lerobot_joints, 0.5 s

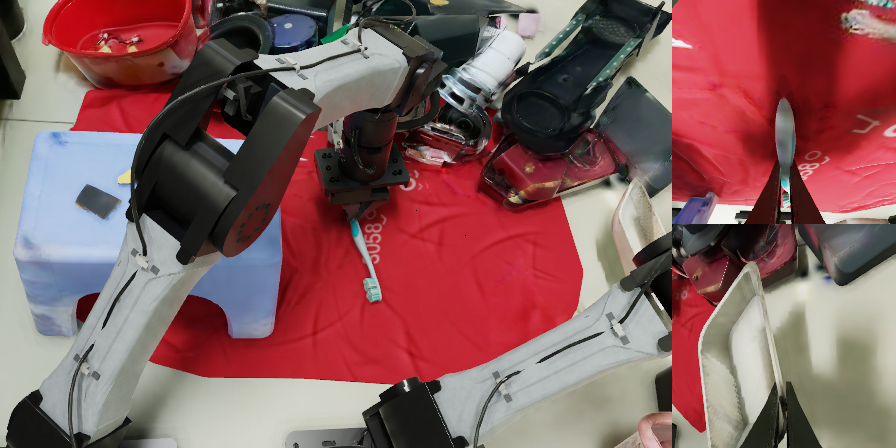R joints -73 135 115 -81 -32 -76, 204 -529 64, 46 31 -83, 7 -95 -32, 8. L joints -43 134 109 -71 7 -51, 299 -151 21, -15 -2 -99, 14 -99 0, 10. Camera -117 -3 711, 50 -15 -85, -8 -99 13
{"right_j1.pos": -73.5, "right_j2.pos": 135.3, "right_j3.pos": 115.4, "right_j4.pos": -81.4, "right_j5.pos": -32.2, "right_j6.pos": -76.0, "right_grip.pos": 9, "left_j1.pos": -43.2, "left_j2.pos": 133.5, "left_j3.pos": 109.0, "left_j4.pos": -70.7, "left_j5.pos": 6.6, "left_j6.pos": -50.6, "left_grip.pos": 11}

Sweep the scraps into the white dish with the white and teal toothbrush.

{"right_j1.pos": -71.2, "right_j2.pos": 118.4, "right_j3.pos": 100.7, "right_j4.pos": -78.3, "right_j5.pos": -34.3, "right_j6.pos": -72.5, "right_grip.pos": 0, "left_j1.pos": -43.0, "left_j2.pos": 130.9, "left_j3.pos": 116.1, "left_j4.pos": -79.5, "left_j5.pos": 6.3, "left_j6.pos": -49.6, "left_grip.pos": 0}
